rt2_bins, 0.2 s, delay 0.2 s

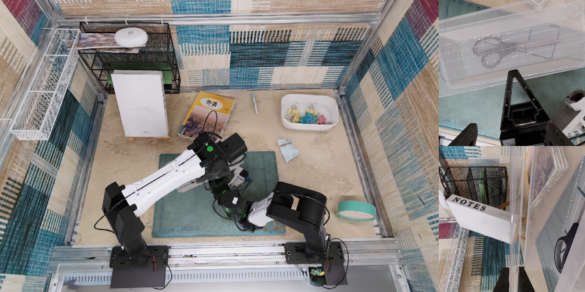R 277 51 111, 88 45 -14, -13 -5 -99, 6. L 244 48 194, 27 8 -96, 25 -97 -1, 63. Camera -87 11 997, 47 1 -88, -2 -100 -2

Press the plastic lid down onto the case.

0 128 128 128 129 128 128 255 128 128 128 128 128 128 71
